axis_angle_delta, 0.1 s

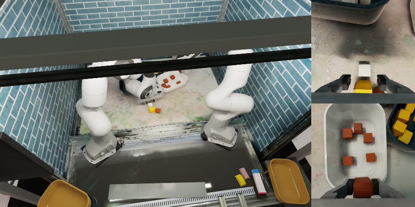R 523 -226 109, 1 1 -100, 94 34 2, 32. L 276 45 56, 0 1 -100, 20 -98 -1, 50. Camera -571 113 1191, 59 -8 -81, -13 -99 0

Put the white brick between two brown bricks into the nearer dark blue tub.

right position: -0.4 -0.2 0.0; rotation: -0.16 0.50 0.85 2.3; gripper: 2.8
left position: 0.3 -0.2 -0.7; rotation: -0.09 0.26 -0.96 0.6; gripper: 5.2
